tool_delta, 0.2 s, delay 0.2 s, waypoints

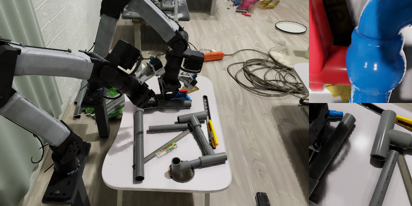R -10 523 658, 60 72 34, 49 0 -87, 57. L 42 636 814, -19 98 -4, 24 1 -97, 46. Camera 653, 0 64 77, 100 0 0

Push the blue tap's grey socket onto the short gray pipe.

R500500500500500501501 L500500500500500501456
